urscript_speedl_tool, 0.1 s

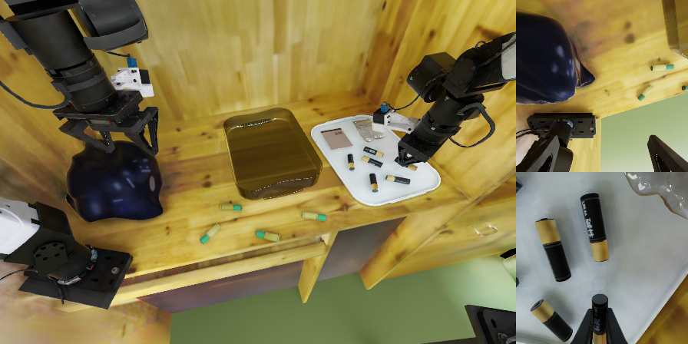R 328 405 370, -3 99 15, 76 -7 64, 14. L -240 238 280, 0 100 -1, 98 0 -17, 85. Camera 439, -6 75 66, 100 7 0

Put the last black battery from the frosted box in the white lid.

speedl(in_tool([0.002, -0.001, 0.013, 0.00, 0.00, 0.00]), a=5) # right
rq_move(255) # right
speedl(in_tool([0.000, 0.000, 0.000, 0.00, 0.00, 0.00]), a=5) # left
rq_move(25) # left
